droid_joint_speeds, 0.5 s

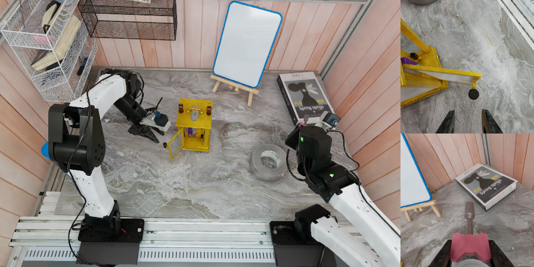R joints 22 39 28 -16 36 36, 274 -299 213, 89 -27 -37, -39 -87 -30, 35. L joints -7 106 84 -83 37 115, 277 169 144, -27 -58 -77, -90 44 -1, 29. Camera -151 41 839, 54 -2 -84, 1 -100 2

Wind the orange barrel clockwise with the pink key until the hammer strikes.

[-0.99, 1.14, 0.32, 0.76, -0.76, -0.69, 1.00, 0.00, 0.01, 0.00, -0.01, 0.01, 0.00, 0.67]
